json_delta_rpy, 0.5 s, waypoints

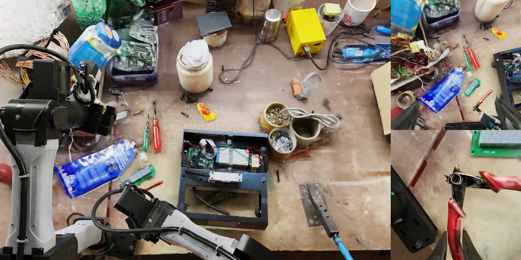R 82 132 54, 1 34 -94, 79 -58 -20, 17. L 266 274 308, 46 -1 -89, -1 -100 1, 92. Camera 19 -42 1019, 35 10 -93, 27 -96 0

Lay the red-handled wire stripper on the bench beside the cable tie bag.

{"right": {"position": {"x": 3.3, "y": 3.0, "z": -38.0}, "rotation": {"roll": -0.4, "pitch": -1.0, "yaw": 3.2}, "grip": 0.03}, "left": {"position": {"x": 0.1, "y": 0.0, "z": 0.1}}}
